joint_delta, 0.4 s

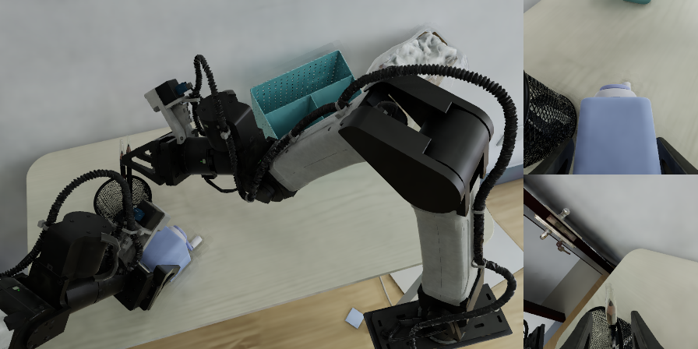R joints 44 112 53 43 -22 33, 329 94 135, 38 89 -25, 66 -45 -61, 35. L joints -46 65 16 5 5 5, 190 94 55, 43 -57 -69, -80 -61 0, 74. Camera -119 1 739, 52 -13 -85, -23 -97 1

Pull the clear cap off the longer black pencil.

R501512514497499500494 L496555496594499492493
